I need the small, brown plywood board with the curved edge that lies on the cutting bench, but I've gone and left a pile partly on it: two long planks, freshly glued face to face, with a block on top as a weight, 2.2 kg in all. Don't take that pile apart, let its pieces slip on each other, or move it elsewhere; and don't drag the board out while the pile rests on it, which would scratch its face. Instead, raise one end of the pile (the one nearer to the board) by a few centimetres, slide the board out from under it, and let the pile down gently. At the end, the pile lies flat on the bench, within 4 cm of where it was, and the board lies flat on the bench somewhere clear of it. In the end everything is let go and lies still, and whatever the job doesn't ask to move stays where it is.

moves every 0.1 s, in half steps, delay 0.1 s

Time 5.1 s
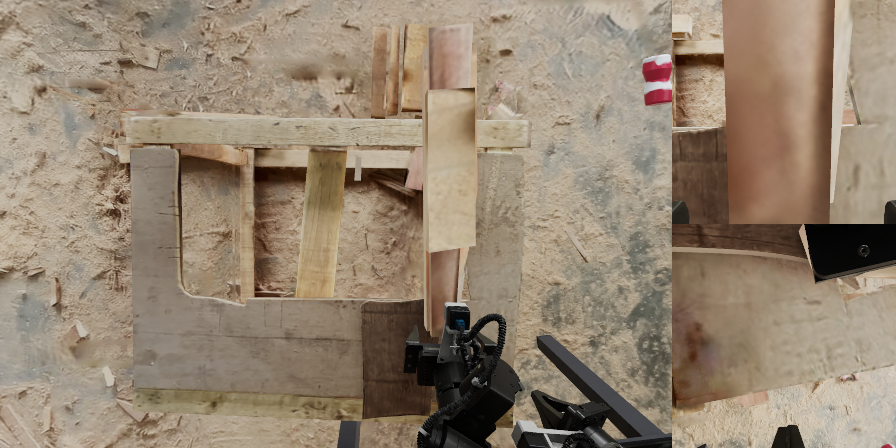C596 R565706168451580535514468594000 L532716194498592539600502501094

R431522510530480484500 L503552510468510498500
R431510514531482488500 L504534502475510497500
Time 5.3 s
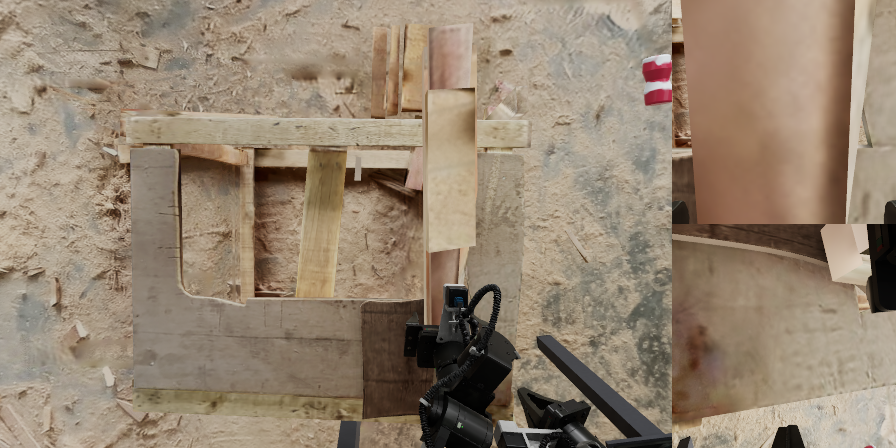C596 R561711167454582536505463593000 L532722197497595533600503500094

R440492517528486495500 L504514498483508496500
R444480519526488499500 L501500494487506495500
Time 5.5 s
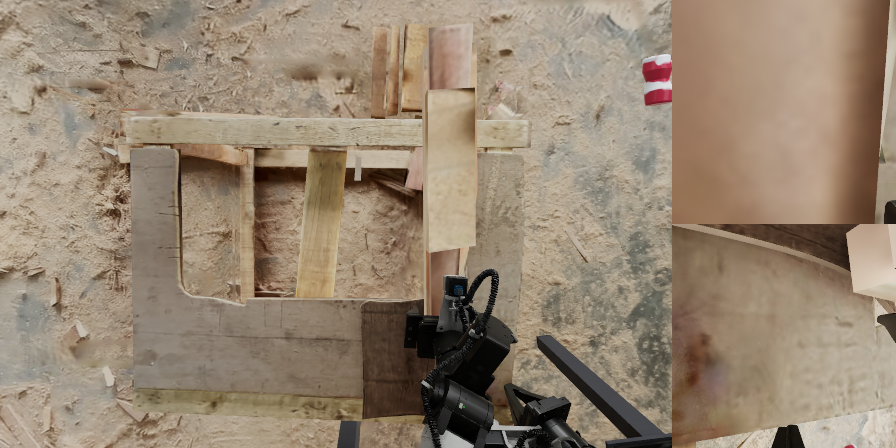C596 R557714167456582538498457590000 L532724197498595530600503498094

R450480518522490499500 L499496494489506495500
R456484515518492500500 L499496492489504495500
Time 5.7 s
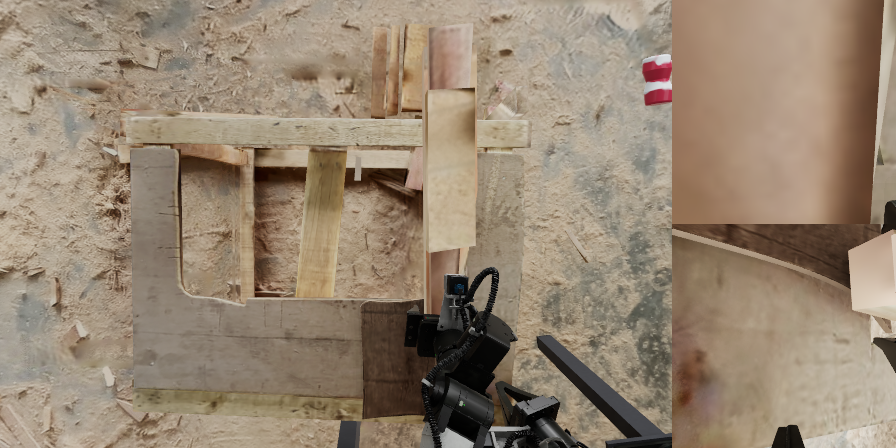C596 R554715168456580541495453588000 L533724197498595530600503498094

R461486513514494500500 L499498492489504495500
R471482512510496503500 L499498492490504497500
